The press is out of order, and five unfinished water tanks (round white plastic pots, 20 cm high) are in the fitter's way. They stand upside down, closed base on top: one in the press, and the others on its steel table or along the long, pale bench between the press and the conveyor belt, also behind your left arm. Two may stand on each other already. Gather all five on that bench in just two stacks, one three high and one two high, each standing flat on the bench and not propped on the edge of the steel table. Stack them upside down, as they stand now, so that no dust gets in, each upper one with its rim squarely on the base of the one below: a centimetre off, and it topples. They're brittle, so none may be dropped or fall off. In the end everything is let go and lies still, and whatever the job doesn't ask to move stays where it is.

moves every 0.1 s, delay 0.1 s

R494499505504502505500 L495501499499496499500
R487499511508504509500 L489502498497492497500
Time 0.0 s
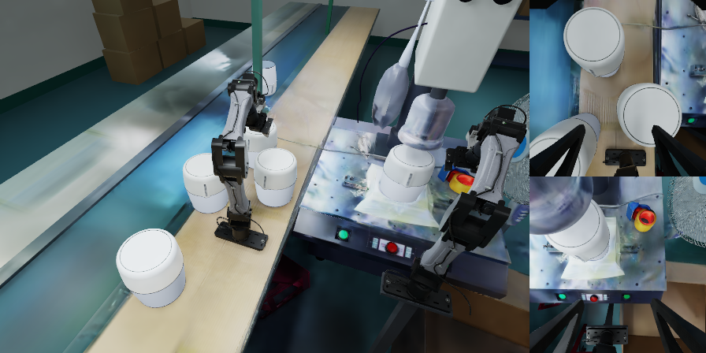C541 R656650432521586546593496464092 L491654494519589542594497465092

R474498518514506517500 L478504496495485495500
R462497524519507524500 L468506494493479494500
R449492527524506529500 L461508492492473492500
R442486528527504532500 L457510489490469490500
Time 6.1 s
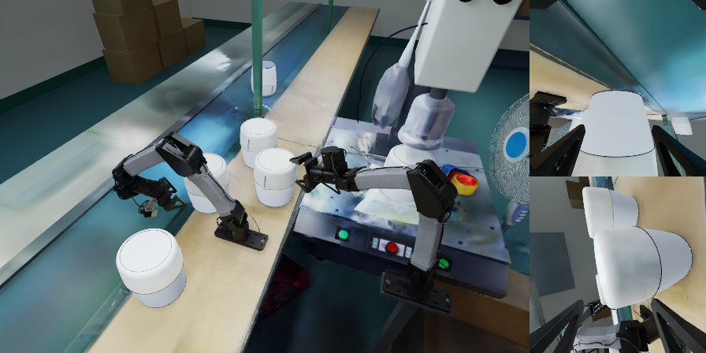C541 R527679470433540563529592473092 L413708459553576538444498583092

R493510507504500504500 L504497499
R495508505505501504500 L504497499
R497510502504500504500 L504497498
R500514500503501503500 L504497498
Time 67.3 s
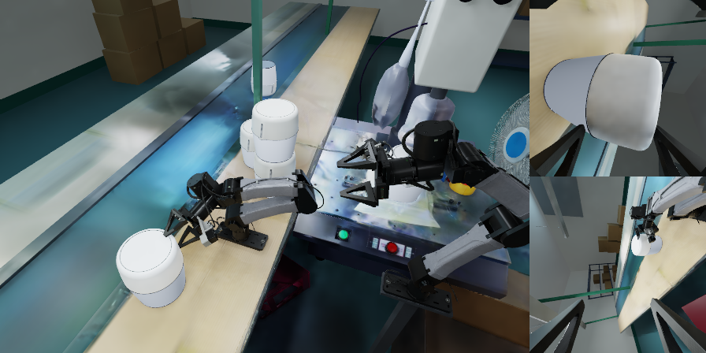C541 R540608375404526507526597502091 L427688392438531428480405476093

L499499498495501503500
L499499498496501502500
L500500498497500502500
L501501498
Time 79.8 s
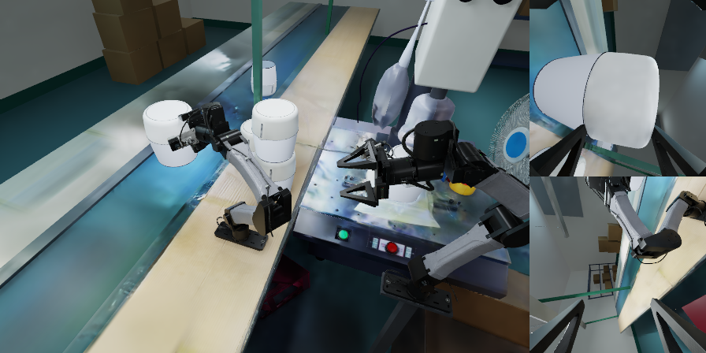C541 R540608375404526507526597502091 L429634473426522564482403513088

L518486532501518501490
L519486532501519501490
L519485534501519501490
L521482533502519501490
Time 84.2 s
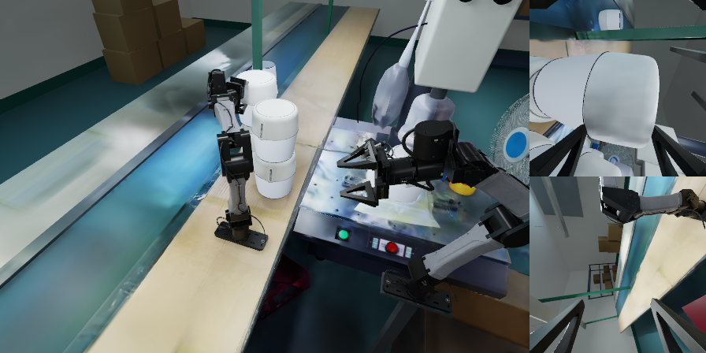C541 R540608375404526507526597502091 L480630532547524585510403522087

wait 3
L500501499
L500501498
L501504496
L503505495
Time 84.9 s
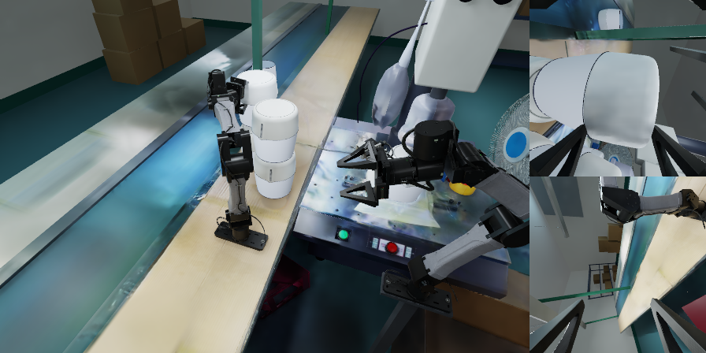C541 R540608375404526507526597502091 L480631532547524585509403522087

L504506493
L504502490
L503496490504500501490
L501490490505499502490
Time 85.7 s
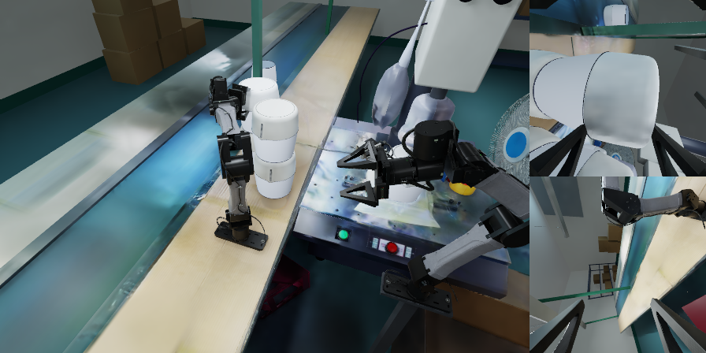C541 R540608375404526507526597502091 L482637530548526584509403524087

L500490495503499501490
L500490495503499501490
L499490495503499501490
L499493497
L499496499
L498500501
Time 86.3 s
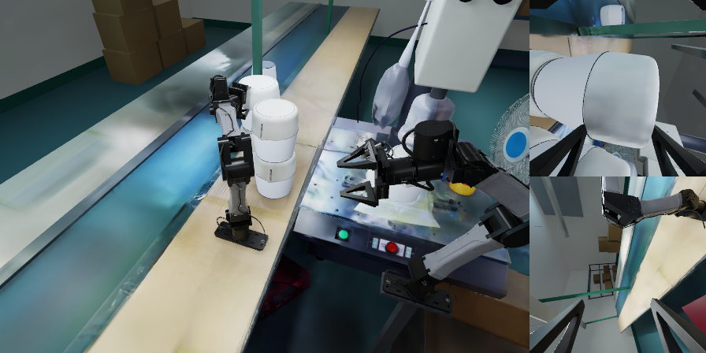C541 R540608375404526507526597502091 L482634529548524584510403522087

L498501502
L498501502
L498501502
L498501502
L499501502
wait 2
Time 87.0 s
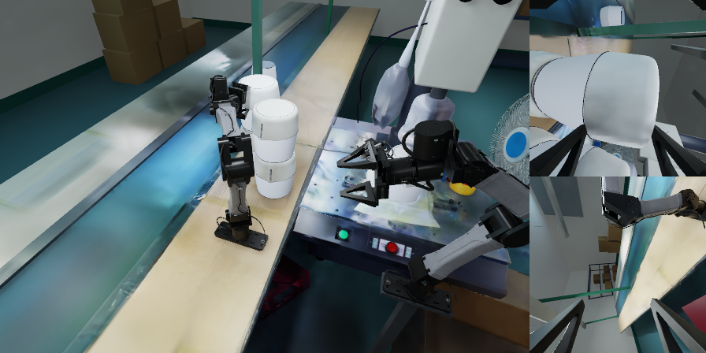C541 R540608375404526507526597502091 L482634529548524585510403522087

hold
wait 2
L500501501500500499507
L500501502
L499505502
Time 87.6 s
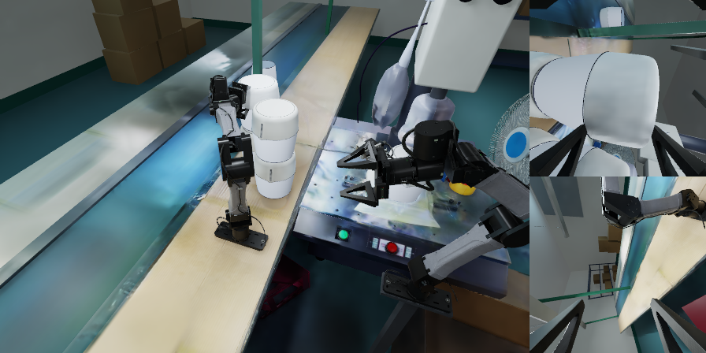C541 R540608375404526507526597502091 L482634529547523585510403521088

L499509502500500498500
L500513502
L500514500498500498500
L500511499498500498500
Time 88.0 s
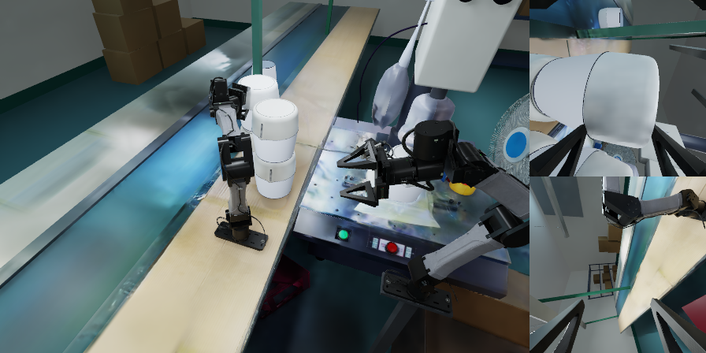C541 R540608375404526507526597502091 L482636530547523585510403520088

L500507499
L500507499498500498500
L500508498496500497500
L500510498496499497500
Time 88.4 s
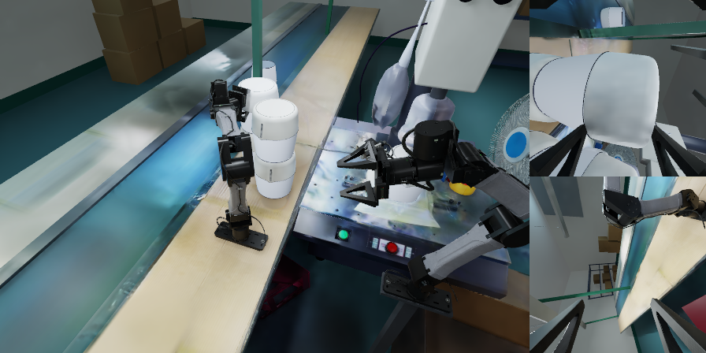C541 R540608375404526507526597502091 L481638530547523585510403521088

L500512498495499497500
L500513498494499497500
L500514497493499497500
L500516497493499497500
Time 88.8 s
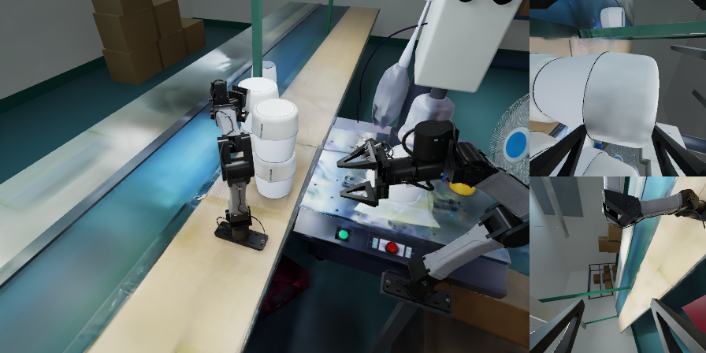C541 R540608375404526507526597502091 L481638530547523585510403521088

L500517497492499497500
L500517497492499498500
L500516497493500498500
L500516498493500498500
L500516498493500498500
L500516498493500498500
L500515497493500498500
L501515497493500499500
L501515498493500499500
L500514498494500499500
L500514498494500499500
L500513497494500499514
L500513496494500499505
L500509496496500499500
L500504496498500500500
L501500496500500500500
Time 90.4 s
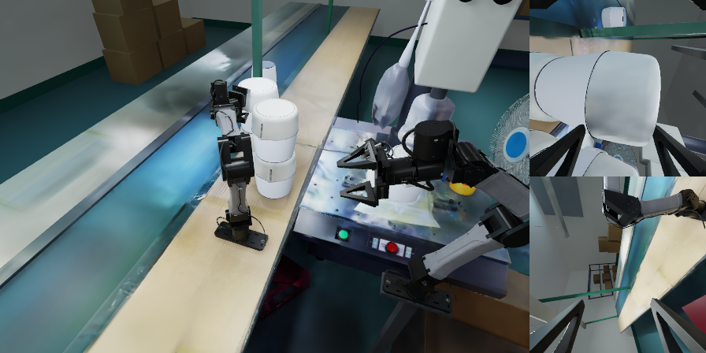C541 R540608375404526507526597502091 L481638530547524585510403521092

L501496496501500500500
L501496497
L501497498
L500498498
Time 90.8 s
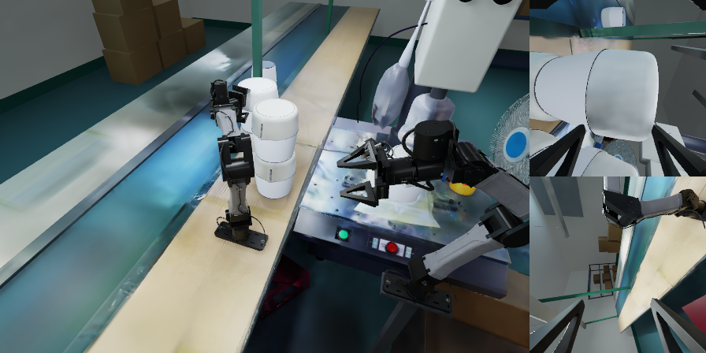C541 R540608375404526507526597502091 L482638529547523585510403521092

L500498498
L500498498
L500498498
L500499498
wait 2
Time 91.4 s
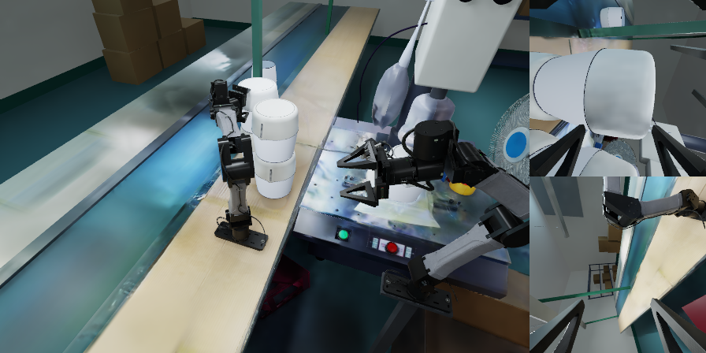C541 R540608375404526507526597502091 L482637529547523585510403520092

hold
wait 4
L500503498496501501500
L499507496492501502500
L499501496492501503500
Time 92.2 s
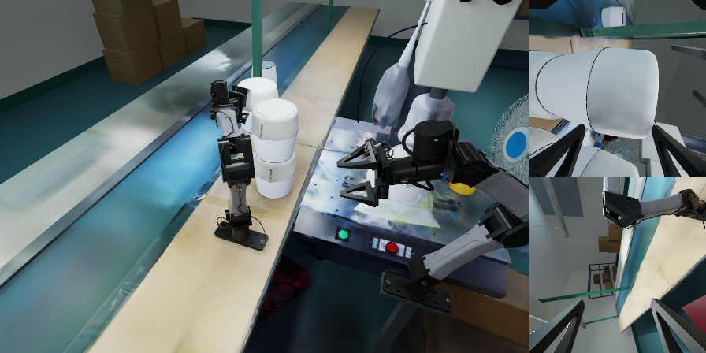C541 R540607375404526507526597502091 L482638528547524585510403522092

L499495497493502503500
L497489498495501503500
L496487499496500503500
L493488496496499502500
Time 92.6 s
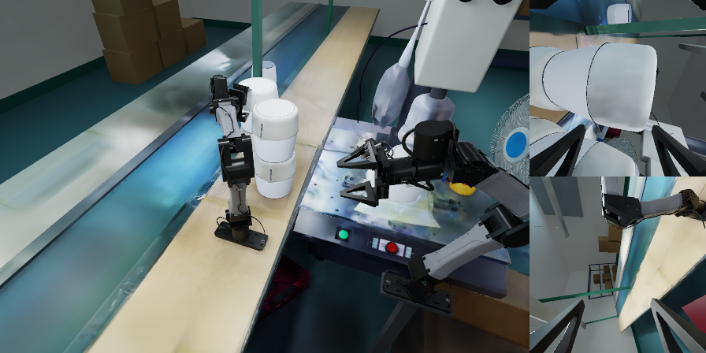C541 R540607375404526507526597502091 L482636526548530583512405527092

L490488492497498502500
L488491488498496502500
L489490484500496502500
L493479483505498507500
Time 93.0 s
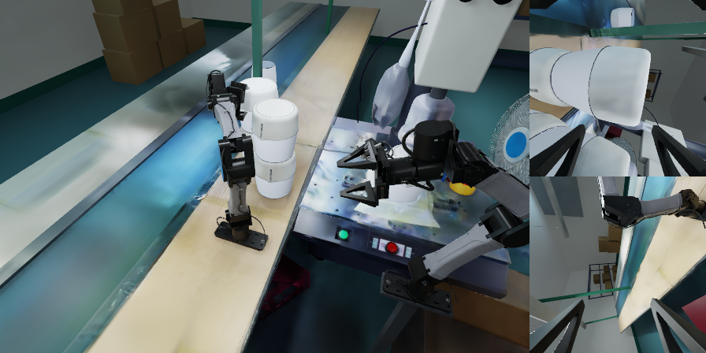C541 R540607375404526508526597502091 L480634523546533582512406531092

L495469484509500511500
L498453487514501516500
L500439489518501519500
L514429489520502516500
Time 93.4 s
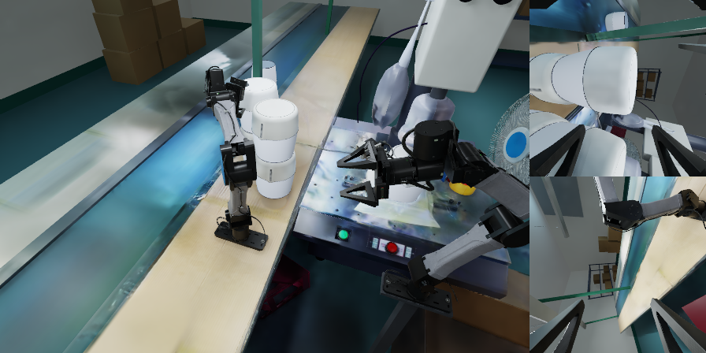C541 R540607375404526508526597502091 L480625519544530585520405523092

L526427490520502512500
L547442488513506502500
L557455487506508495500
L563471486498509489500
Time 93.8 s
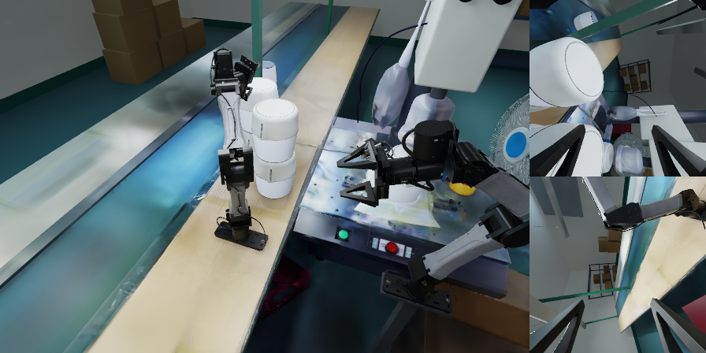C541 R540607375404526508526597502091 L492603513551517585530405501092

L564479486494509486500
L565488487490510484500
L565493488487510484500
L566495489486509485500
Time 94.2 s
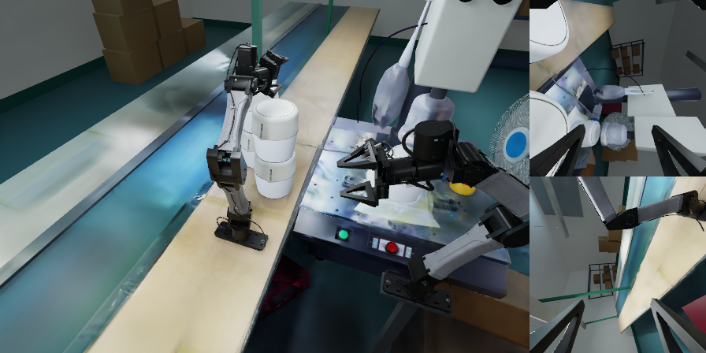C541 R540607375404526508526597502091 L518598504569514571519402501092

L567495489486509485500
L569497489487509487500
L570497489488509488500
L572504490491509491500
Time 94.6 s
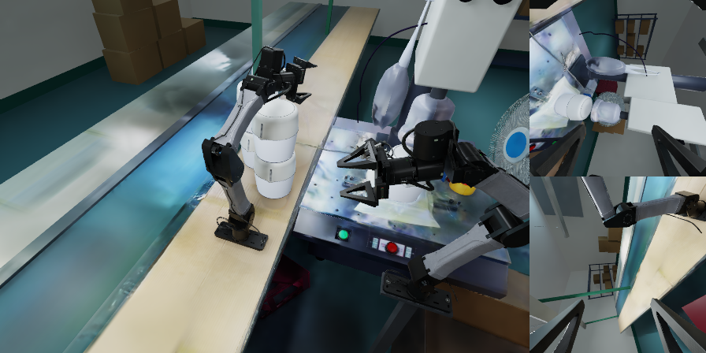C541 R540607375404526508526597502091 L542602495583518553511402516092

L573510491494509494500
L570522494498509498500
L569536497500510502500
L568550501501510505500
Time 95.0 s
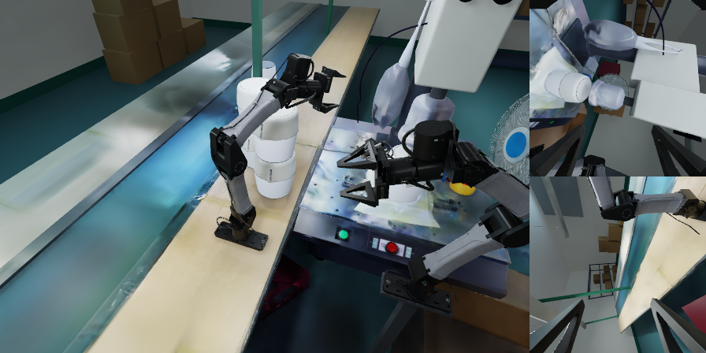C541 R540607375404526508526597502091 L566609486591521536514404523092

L568556502504510506500
L565559501507511506500
L564559501510513505500
L562559501512514504500
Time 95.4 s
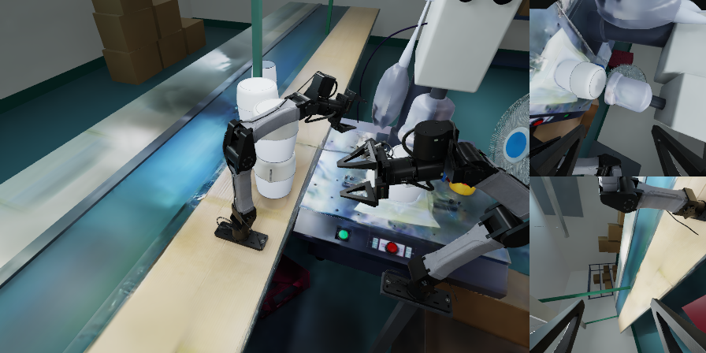C541 R540607375404526508526597502091 L585630483592532522527407523092

L562561501512516503500
L559561500511517502500
L555560500511518500500
L546551501510516499500
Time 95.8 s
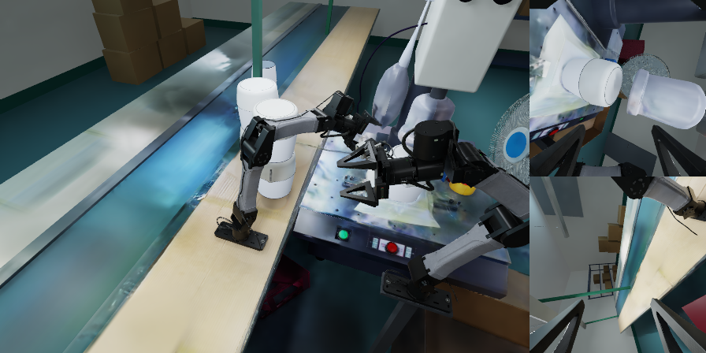C541 R540607375404526508526597502091 L601652483592539510537408513092

L539542502509514498500
L531529502508511496500
L527520503507509495500
L524511503506508494500
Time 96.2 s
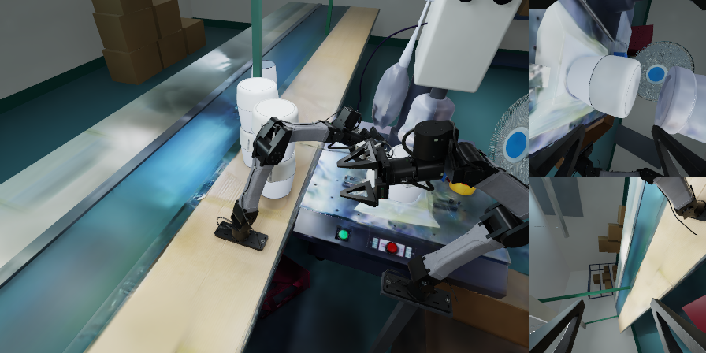C541 R540607375404526508526597502091 L610668483591542501542409506092

L522508504506507495500
L519505505505505495500
L517502506505504495500
L515499505505503495500
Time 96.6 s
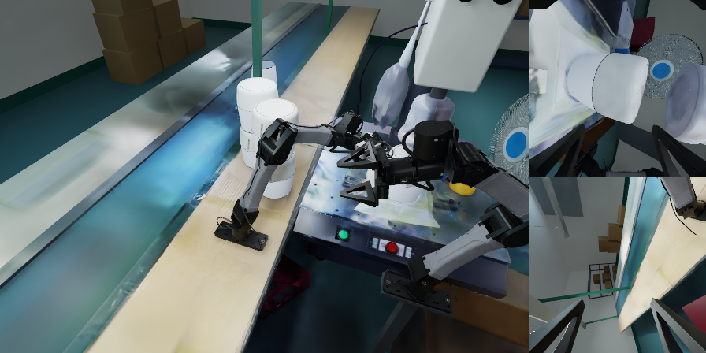C541 R540607375404526508526597502091 L613673483591542497542409503092

L514497506505502495500
L513496506504502496500
L513496506504501496500
L512497506504501496500
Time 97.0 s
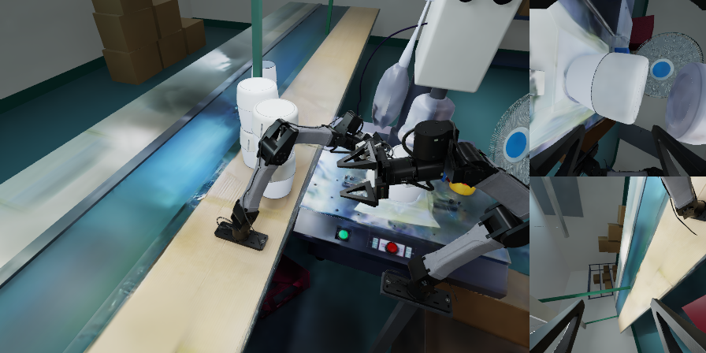C541 R540607375404526508526597502091 L614673483591541496541409502092

L511499505503501496500
L509499504503501497500
L506498502502501498500
L504495501
